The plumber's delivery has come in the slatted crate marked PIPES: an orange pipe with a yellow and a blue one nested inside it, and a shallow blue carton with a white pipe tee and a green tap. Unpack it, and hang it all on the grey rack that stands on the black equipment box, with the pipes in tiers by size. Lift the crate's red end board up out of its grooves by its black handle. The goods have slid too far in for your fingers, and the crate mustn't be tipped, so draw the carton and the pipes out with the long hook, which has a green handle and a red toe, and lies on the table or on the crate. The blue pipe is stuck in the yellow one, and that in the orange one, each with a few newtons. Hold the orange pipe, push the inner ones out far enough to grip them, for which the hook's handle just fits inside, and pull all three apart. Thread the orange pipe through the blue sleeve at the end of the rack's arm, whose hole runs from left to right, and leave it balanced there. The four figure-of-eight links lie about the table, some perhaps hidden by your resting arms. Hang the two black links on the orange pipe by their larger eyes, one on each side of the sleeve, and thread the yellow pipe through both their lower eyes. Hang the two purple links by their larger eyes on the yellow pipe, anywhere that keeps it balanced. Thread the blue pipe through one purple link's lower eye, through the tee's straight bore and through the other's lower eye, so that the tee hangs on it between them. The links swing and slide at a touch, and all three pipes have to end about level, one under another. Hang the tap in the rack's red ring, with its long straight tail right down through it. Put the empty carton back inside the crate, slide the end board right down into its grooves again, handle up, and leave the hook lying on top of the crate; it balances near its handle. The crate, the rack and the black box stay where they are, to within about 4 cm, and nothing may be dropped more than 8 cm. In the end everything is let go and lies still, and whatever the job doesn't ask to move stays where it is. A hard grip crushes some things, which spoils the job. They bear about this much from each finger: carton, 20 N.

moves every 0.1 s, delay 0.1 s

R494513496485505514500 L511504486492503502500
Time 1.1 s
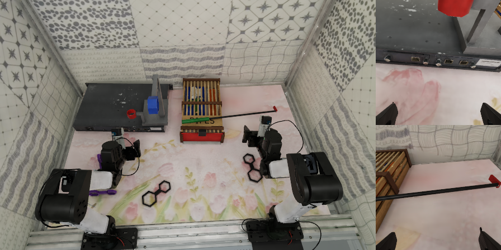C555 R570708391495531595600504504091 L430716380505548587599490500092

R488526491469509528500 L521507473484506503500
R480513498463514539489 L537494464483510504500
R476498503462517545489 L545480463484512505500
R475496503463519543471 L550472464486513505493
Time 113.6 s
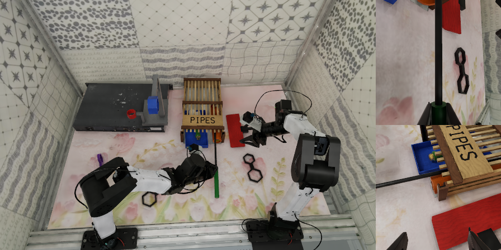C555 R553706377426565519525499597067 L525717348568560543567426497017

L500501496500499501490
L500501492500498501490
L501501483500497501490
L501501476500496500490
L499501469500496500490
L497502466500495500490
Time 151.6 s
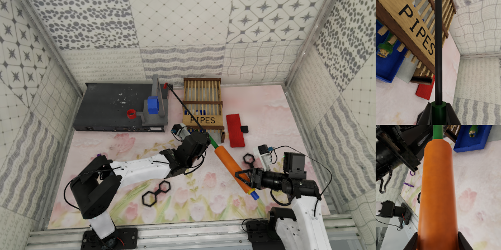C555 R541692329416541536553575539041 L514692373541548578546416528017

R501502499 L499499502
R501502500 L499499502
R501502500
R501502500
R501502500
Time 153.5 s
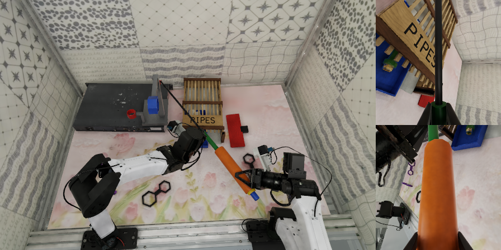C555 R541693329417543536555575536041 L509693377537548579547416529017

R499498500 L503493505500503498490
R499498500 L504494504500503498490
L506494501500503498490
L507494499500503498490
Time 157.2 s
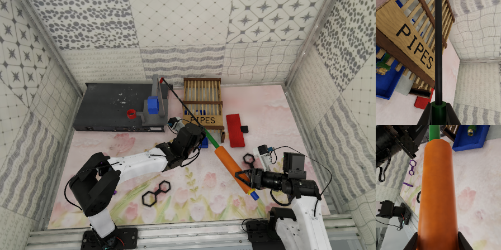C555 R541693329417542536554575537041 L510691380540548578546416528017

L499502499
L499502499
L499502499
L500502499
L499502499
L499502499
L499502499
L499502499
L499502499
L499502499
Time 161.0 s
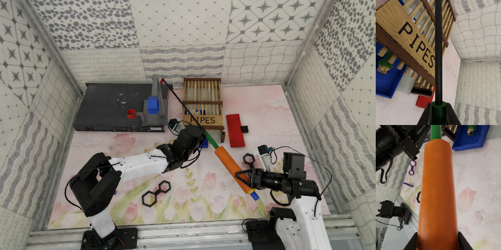C555 R541693329417542536554575537041 L511693378540548578547416528017

L503498490
L503497490
L501497492
L501497492
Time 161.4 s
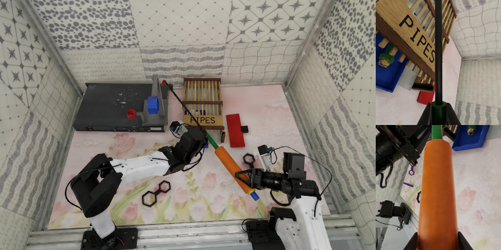C555 R541693329417542536554575537041 L512693376540548578547416527017

L501496492
L501496493
L500496494
L498496496
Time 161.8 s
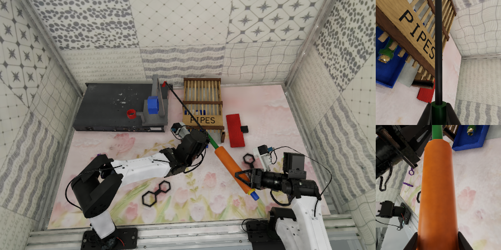C555 R541693329417542536554575537041 L513693374540548578547416527017

L497496497
L497496497
L497496498
L498496498
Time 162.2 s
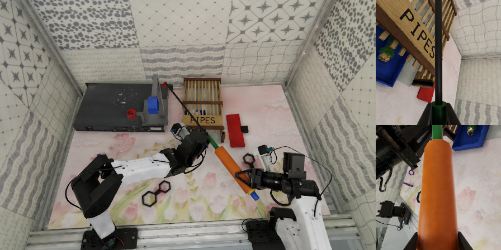C555 R541693329417542536554575537041 L513693374540548578547416528017

L499496498
L499496498
L500497499
L500497499
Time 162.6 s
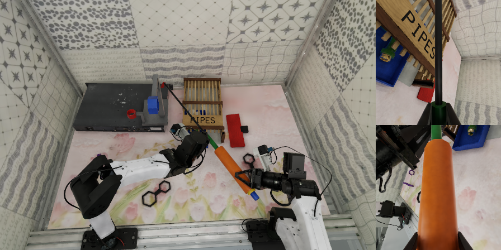C555 R540692329416541536553576538041 L513693374539548579546416528017

L501498500
hold
hold
L501498500
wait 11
L499499505
L497499509500502499490
L497499511
L496498512
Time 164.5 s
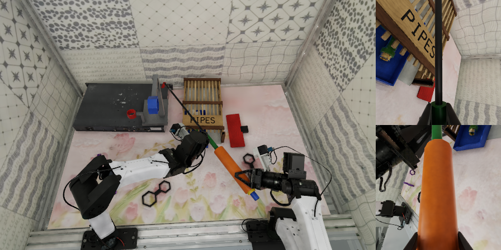C555 R540692329416541536553576538041 L513693374540549578546416528017

L493496513
R502501500 L492495513502499501490
R502502500 L492494514
R502502500 L492493514502498501490
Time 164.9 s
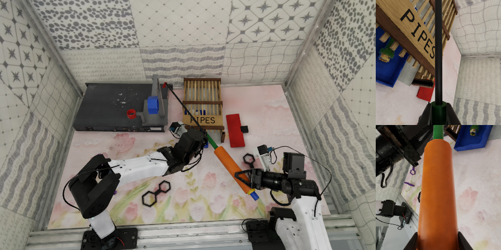C555 R540692329416541536553575539041 L512693375542549576546416529017

R501501500 L492492514502498501490
L493492513502498501490
R501502500 L494493510502498501490
R501502500 L495493509502498502490
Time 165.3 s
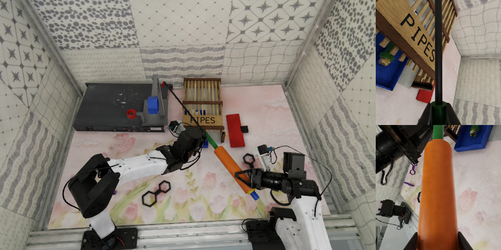C555 R540692329416541536553575539041 L511693377542549576545416529017

R501502500 L495494509502498502490
R501502500 L495494509502498502490
R501502500 L495495508502498501490
L497496505
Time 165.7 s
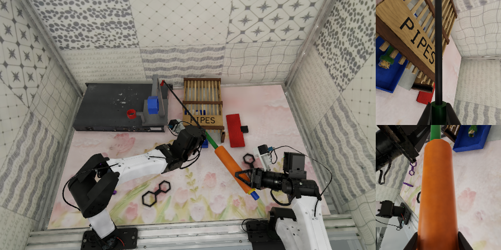C555 R541692329417542537554575538041 L510692378541549577546416529017

R499501498 L500497502
R499501498 L500497502
R499501498 L500497502
R499501498 L500497502
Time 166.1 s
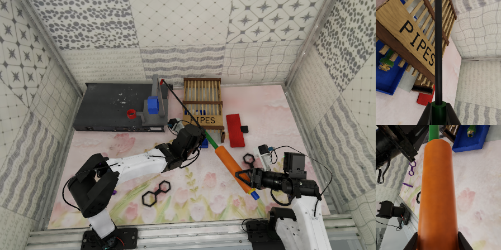C555 R541692329417542537554575538041 L510692378540549577547417529017

R499501498 L500498502
L500498501
L501498501
L501498501
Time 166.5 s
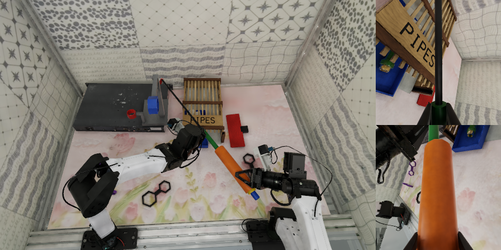C555 R541692329417542537554575538041 L510692378540549578547417529017

L501498500
L502498500
L502498500
L502498500
L502498500
L502498500
L502498500
L502499500
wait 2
L502500502
L501501503
L501501503
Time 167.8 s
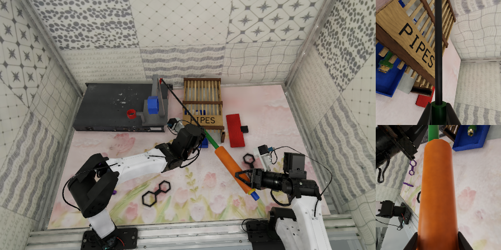C555 R541692329417542536554575538041 L510691379539548578546416529017

L501502502
L501502502
L501502502
L501502502
L501502502
L501502502
L502502501
L502502501
L502503501
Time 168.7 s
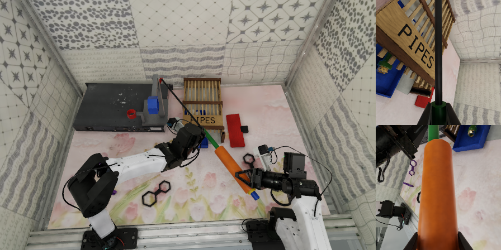C555 R541692329416541536554575538041 L509691379540548578546416529017

L501503500
L501502499
L501502499
L501502499
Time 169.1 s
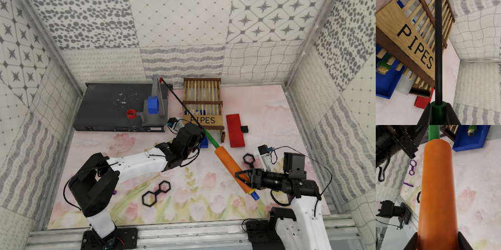C555 R541692329417541536554575538041 L510691380540548578546416528017

L501502499
L500502499
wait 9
L500502499
L499503499
L499503499
L499503499
L500503499
L499503499
L499503499
L499503499
L499502499
L499502500
L499502500
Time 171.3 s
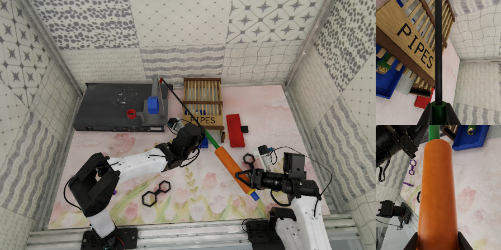C555 R541693329417542536554576537041 L510691379540548578546416528017

L499502500
L499502500
hold
hold
hold
hold
hold
hold
hold
hold
hold
hold
hold
hold
hold
hold
L499502499
L499503499
L499503499
L499502500
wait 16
L500502500
L500503500
L500503500
hold
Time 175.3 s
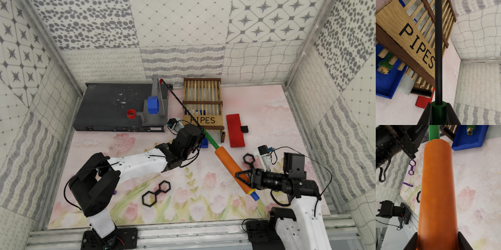C555 R541693329417542536554576537041 L509693379540549578546416529017

hold
L501498501
L501498500
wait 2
L501499499
L501499497
L502499495
L503499493
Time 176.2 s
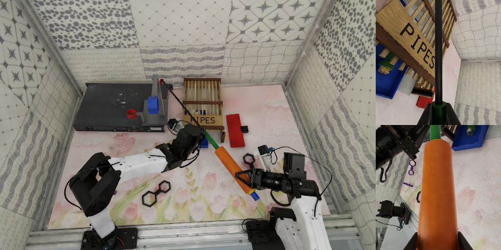C555 R541693329417542536554575537041 L510693379540548578546416529017

L503499492
L505499489
L505499488
L504498488
L502498489
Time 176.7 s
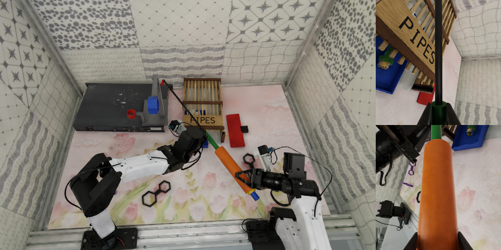C555 R541693329417542536554575537041 L512693377541548578547416528017

L501498492
L501498492
L501497491
L500498492
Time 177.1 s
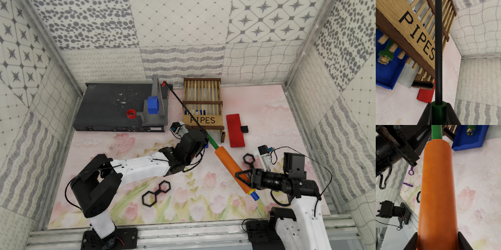C555 R541693329417542536554575537041 L513693375540548578547416528017

L499497493
L498497496
L497497497
L498497496
